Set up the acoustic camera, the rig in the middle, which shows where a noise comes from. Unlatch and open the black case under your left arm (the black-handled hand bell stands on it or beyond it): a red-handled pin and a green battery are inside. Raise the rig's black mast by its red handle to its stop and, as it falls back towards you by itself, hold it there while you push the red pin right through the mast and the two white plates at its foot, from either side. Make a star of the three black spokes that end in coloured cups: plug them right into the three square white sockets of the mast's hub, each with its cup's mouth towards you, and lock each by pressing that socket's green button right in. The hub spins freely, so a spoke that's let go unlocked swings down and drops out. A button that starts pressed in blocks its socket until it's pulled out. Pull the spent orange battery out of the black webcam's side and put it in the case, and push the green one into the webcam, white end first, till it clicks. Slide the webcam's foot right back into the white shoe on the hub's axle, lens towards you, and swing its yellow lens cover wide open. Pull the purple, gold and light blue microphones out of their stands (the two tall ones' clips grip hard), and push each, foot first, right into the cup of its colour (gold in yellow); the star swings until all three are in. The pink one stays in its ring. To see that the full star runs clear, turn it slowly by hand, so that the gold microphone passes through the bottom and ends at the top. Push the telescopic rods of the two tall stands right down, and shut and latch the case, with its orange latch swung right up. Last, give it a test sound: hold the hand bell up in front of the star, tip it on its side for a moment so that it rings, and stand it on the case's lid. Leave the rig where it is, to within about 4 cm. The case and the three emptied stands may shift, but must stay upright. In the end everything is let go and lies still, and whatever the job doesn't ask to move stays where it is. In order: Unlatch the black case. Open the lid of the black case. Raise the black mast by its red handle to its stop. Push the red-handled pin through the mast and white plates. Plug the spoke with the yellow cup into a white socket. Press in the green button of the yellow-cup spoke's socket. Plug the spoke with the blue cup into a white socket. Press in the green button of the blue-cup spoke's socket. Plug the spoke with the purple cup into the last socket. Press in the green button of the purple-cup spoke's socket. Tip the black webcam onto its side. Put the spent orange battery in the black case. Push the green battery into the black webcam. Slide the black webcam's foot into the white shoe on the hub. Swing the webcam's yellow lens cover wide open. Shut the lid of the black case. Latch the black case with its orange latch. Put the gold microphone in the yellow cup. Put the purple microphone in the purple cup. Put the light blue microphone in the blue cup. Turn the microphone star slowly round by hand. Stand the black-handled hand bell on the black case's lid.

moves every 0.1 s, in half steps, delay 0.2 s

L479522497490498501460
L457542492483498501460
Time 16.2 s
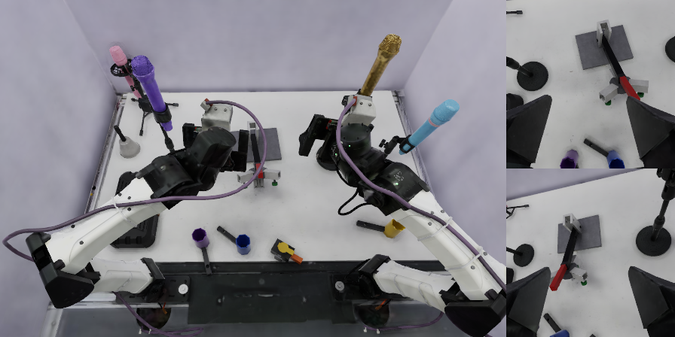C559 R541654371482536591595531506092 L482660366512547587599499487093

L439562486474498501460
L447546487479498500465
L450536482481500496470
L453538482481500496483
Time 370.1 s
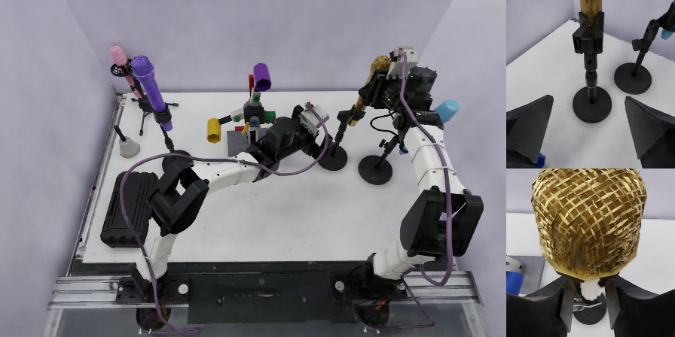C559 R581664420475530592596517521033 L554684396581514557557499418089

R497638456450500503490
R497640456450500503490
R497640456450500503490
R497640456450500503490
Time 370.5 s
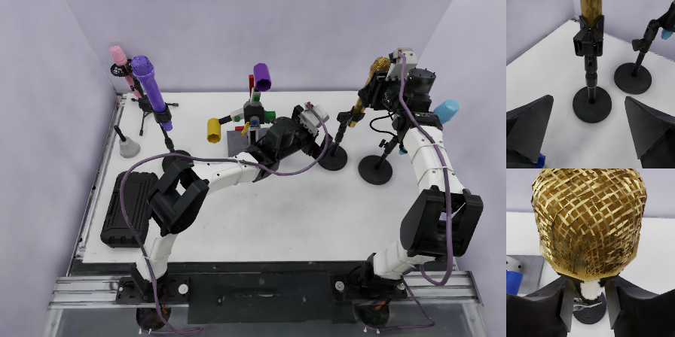C559 R581665420475531592596517521033 L554684396581514557557499418089

R497640456450500503490
R498640454450500503490
R498640454450500503490
R498636454450500503490
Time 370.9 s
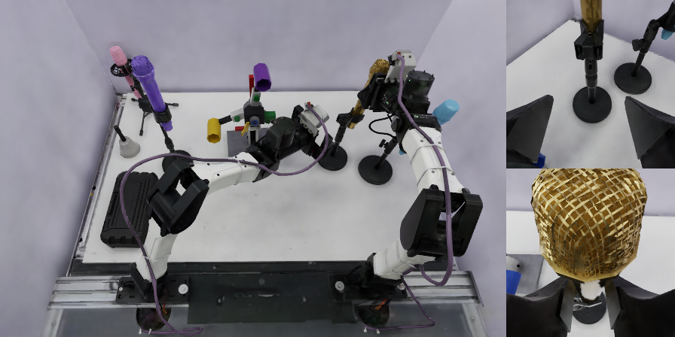C559 R581667420475531592596517520033 L554684396581514557557499418089

R495638454450500503490
R497638453450500503490
R497638453450500503490
R497634453450500503490
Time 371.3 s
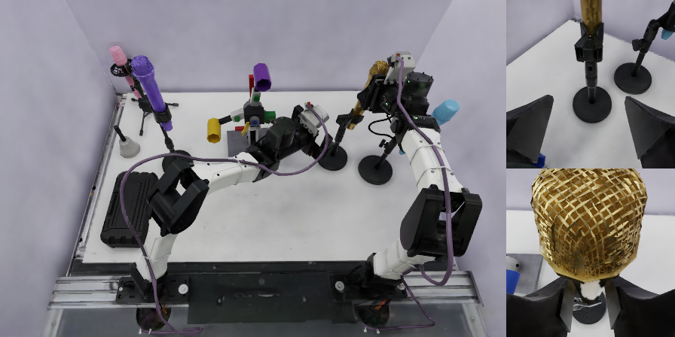C559 R581668420475531592596517520033 L554684396581514557557499418089

R497634453450500503490
R497634453450500503490
R497634453450500503490
R497634453449500504490
R497634453449500504490
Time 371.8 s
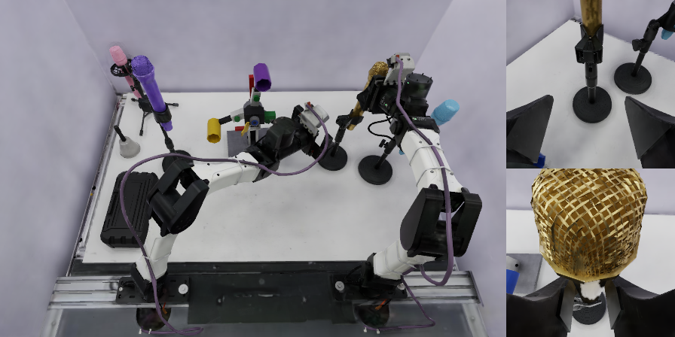C559 R581668420475531592596517520033 L554684396581514557557499418089

R498610460457500502490
R497588469467498501490
R496550480482498500490
R496514493496498498490
R496518493494498500490
R498520491493498498490
R498520491493498498490
R498520491493498498490
R501520492493498498490
R501520492493498498490
R498520491493498498490
R498520491493498498490
R498518491493498498490
R501518492493500498490
R499518493493500501490
R499518493493500501490
R500518494493500501490
R500516494493500501490
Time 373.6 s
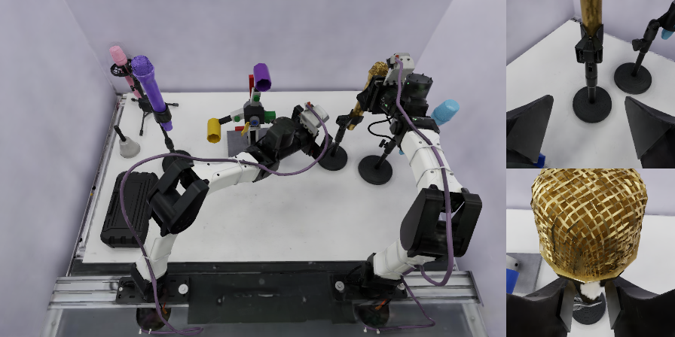C559 R581668420475531592596516521033 L554684396581514557557499418089

R500516494493500501490
R499516496493500501490
R499514496493500501490
R499514496493500501490
R500514494494500500490
R500514494
R499514496
R499514496
R500514497
R502514496
R500514497
R500510497 L522500513502502499500
R499508498497500500490 L542500525
R499508498 L559502536503502497500
R499508498 L566512541
R499508498 L547530531
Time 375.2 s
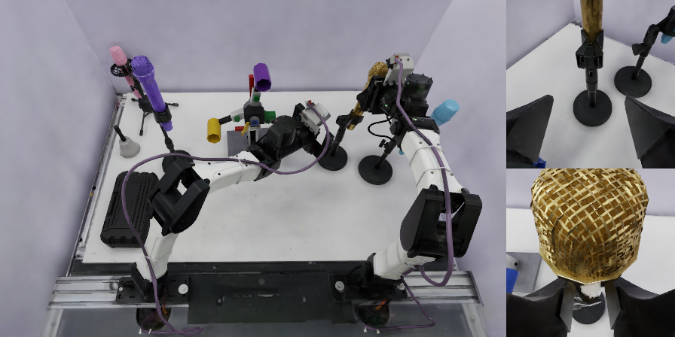C559 R581668420474531592596516522033 L557680399582510557557500418089

R499508498 L542536522495502507500
R499508498 L537532516497502505500
R499508498 L540522516
R499508498 L532524510
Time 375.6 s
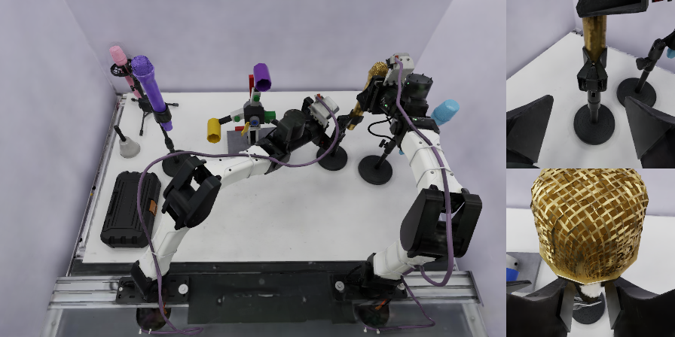C559 R581668420474531592596516522033 L563682404582509557557500418089

R499508498 L528528508497502505500
R499508498 L526528506495502507500
R499508498 L527526511497502505500
R499508498 L529526510497502505500
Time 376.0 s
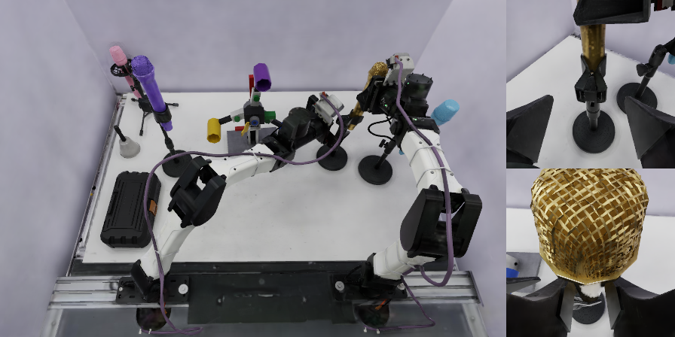C559 R581668420474531592596516522033 L566682405582509557557500418089

R499508498 L529530510495502507500
R499508498 L525530508495502507500
R499508498 L521530503495502507500
R499508498 L514530498495502507500
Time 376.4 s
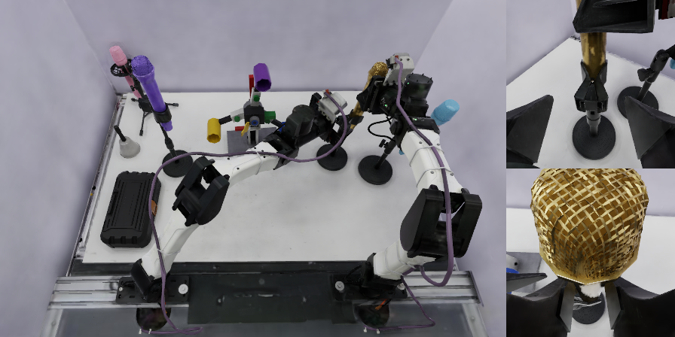C559 R581668420474531592596516522033 L569681407582508556557500418089

R499508498 L512528498497502505500
R499508498 L513524500
R499508498 L513524500
R499508498 L512524498
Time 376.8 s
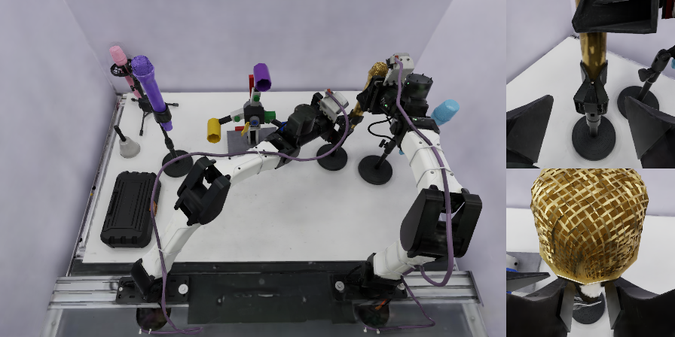C559 R581668420474531592596516522033 L569682408582509556557500418089

R499508498 L506520498
R499508498 L502508499
R499508498
R499508498 L500492503
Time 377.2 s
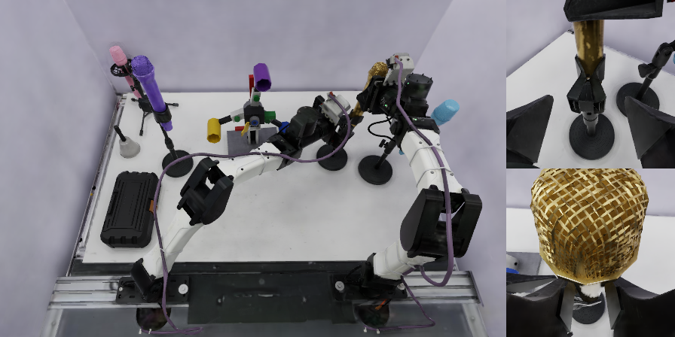C559 R581668420474531592596516522033 L570686407582512556556500417089

R499508498 L500492503
R499508498 L500494503
R499508498
R499508498
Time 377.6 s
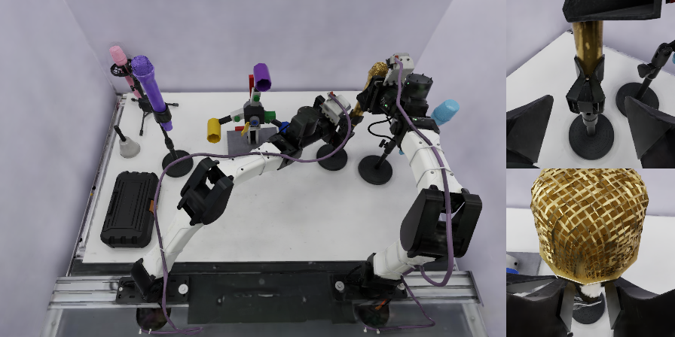C559 R581668420474531592596516522033 L570685407582512556556500417089

R499508498
R499508498 L498500501500498500460
R499508498 L498500501500498500460
R499508498 L498500501500500500460
R499508498 L500500500500500500460
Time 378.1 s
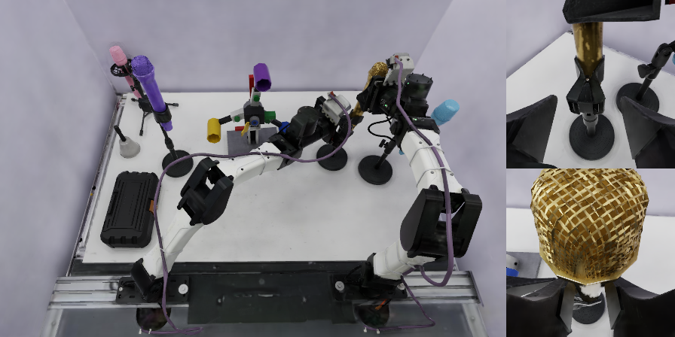C559 R581668420474531592596516522033 L570685407582512556556500417051

R499508498 L500500500500500500460
R499508498 L500500497499500498465
R496508498 L499502498500500500472
R496508498 L499502498500500500472
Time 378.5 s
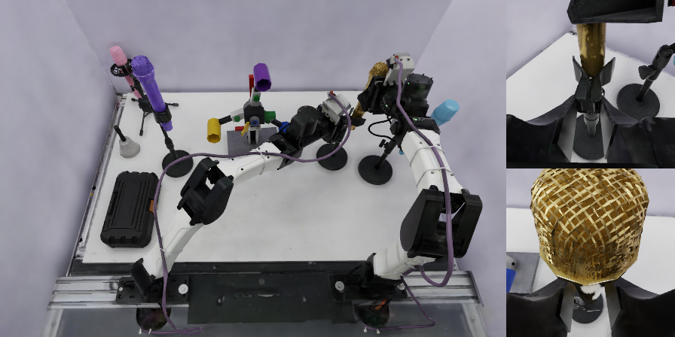C559 R582668420475531592597514521033 L570685407582511556557500418029

R496508498 L499502498500500500472
R496508498
R496508498
R496508498
R496508498
R496508498
R496508498
R496508498
R496508498
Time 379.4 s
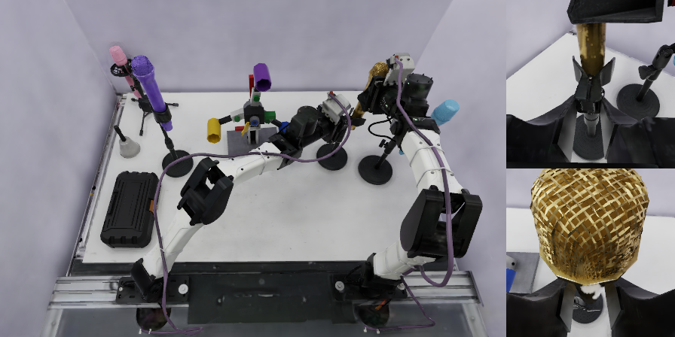C559 R582668420475531592597514521033 L570685407582511556557500418028

R496508498
R496508498
R494508500
R494508500
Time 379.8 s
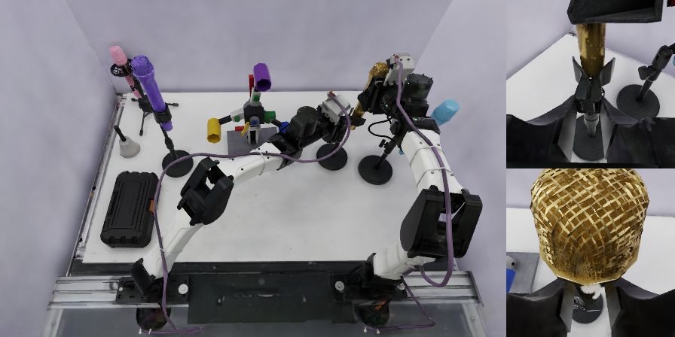C559 R582668420475531592597514521033 L570685407582510556556500417028

R496508498
R498496501 L500510500
R501486502 L500518500
R504476505 L500526500500500500490
R505468506498500501490 L500530500
R504466507 L501532502
R503462510 L500532503
R507458515507500502490 L500532503
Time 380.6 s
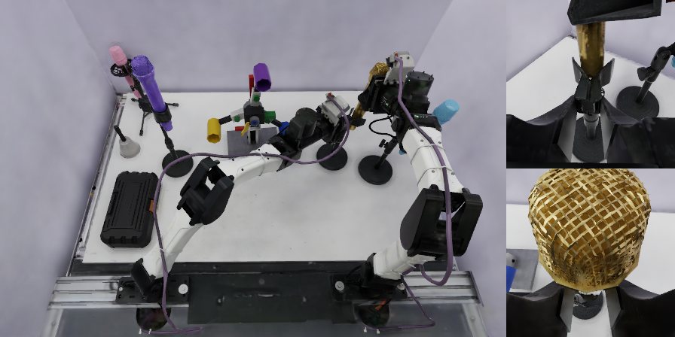C559 R582668419475535590597515521033 L570685407583507556556500417028

R509454516510500502490 L500532503
R512452521511498501490 L500534503
R517450523514498501490 L500532503
R516450526514500501490 L500532503
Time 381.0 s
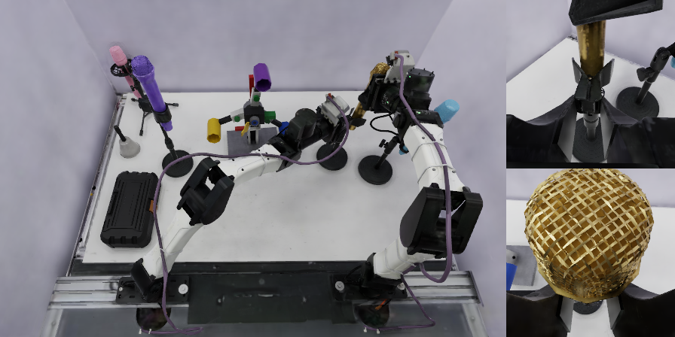C559 R582668419475538589597516520033 L571685407583507556556500417028

R516448526517500499490 L500532503
R517448523519502497490 L500530503
R517448523519502497490 L500530503
R517448523519504497490 L500530503
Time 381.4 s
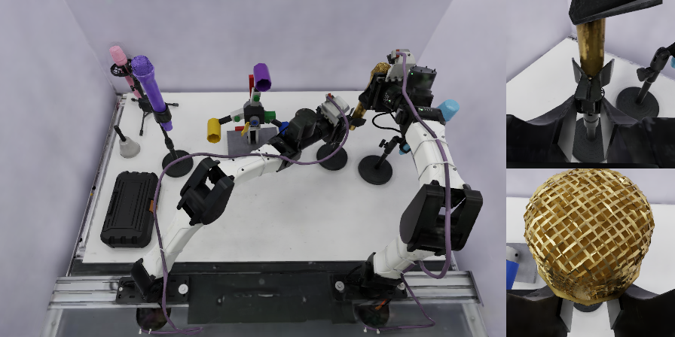C559 R582669419473540588596518522033 L571685407583507556556500417028

R517448523519504497490 L500528503
R517448523519504497490 L500528503
R515450521519504497490 L498528501
R511452519519504497490 L498528501497498505490
